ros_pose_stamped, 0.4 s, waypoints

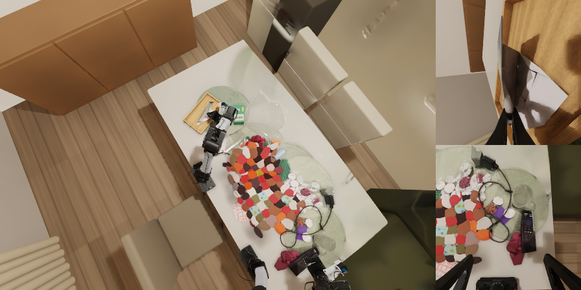R 277 -358 316, 46 -1 -89, 1 -100 1, 95. L 246 669 59, -39 79 -47, 32 -36 -88, 8. Camera 54 216 1313, 10 18 -98, 86 -51 0
right_pose: {position: {x: 0.2766, y: -0.3579, z: 0.3155}, orientation: {x: 0.971, y: 0.005, z: 0.238, w: 0.004}}
right_gripper: {position: 0.0946}
left_pose: {position: {x: 0.2459, y: 0.6686, z: 0.0594}, orientation: {x: -0.820, y: -0.246, z: 0.085, w: 0.510}}
left_gripper: {position: 0.0084}

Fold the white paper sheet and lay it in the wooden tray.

left_pose: {position: {x: 0.2486, y: 0.6569, z: 0.0476}, orientation: {x: -0.821, y: -0.249, z: 0.086, w: 0.507}}
left_gripper: {position: 0.0000}
